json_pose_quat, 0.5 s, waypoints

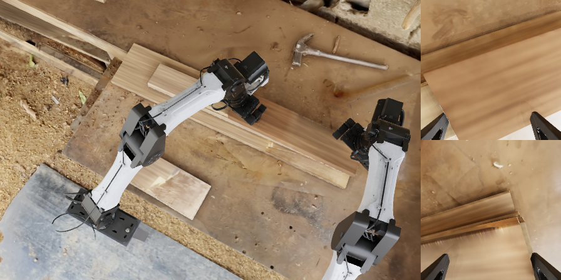R 502 -233 82, 17 12 -98, -29 -94 -17, 95. L 460 86 89, 15 -23 -96, -28 -94 18, 95. Camera 24 -32 1144, 28 15 -95, 47 -88 0
{"right": {"position": [0.502, -0.233, 0.082], "rotation": [0.075, -0.983, 0.154, -0.073], "gripper": 0.095}, "left": {"position": [0.460, 0.086, 0.089], "rotation": [0.106, 0.981, -0.133, 0.091], "gripper": 0.095}}

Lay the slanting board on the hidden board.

{"right": {"position": [0.501, -0.239, 0.110], "rotation": [0.103, -0.981, 0.150, -0.066]}, "left": {"position": [0.453, 0.098, 0.121], "rotation": [0.156, 0.968, -0.172, 0.095]}}
